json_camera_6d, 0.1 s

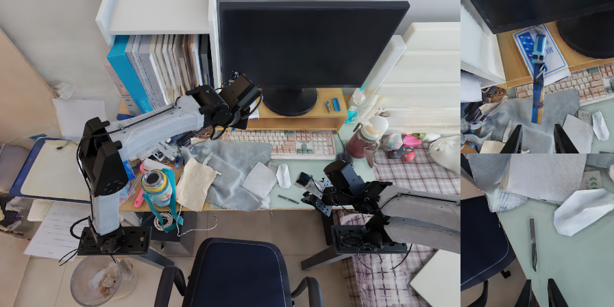R 250 148 875, -50 20 84, 44 -78 45, 18. L 14 -118 805, 16 -14 98, 97 21 -13, 33. Camera 895, -1 -48 -88
{"right": {"position": [0.250, 0.148, 0.875], "rotation": [-0.742, -0.598, -0.304, 0.444, -0.777, 0.446], "gripper": 0.018}, "left": {"position": [0.014, -0.118, 0.805], "rotation": [0.191, -0.968, -0.165, 0.968, 0.213, -0.130], "gripper": 0.033}}

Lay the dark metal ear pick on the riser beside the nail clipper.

{"right": {"position": [0.241, 0.147, 0.875], "rotation": [-0.735, -0.565, -0.376, 0.398, -0.807, 0.436], "gripper": 0.018}, "left": {"position": [0.014, -0.118, 0.805], "rotation": [0.189, -0.968, -0.167, 0.969, 0.212, -0.130], "gripper": 0.034}}
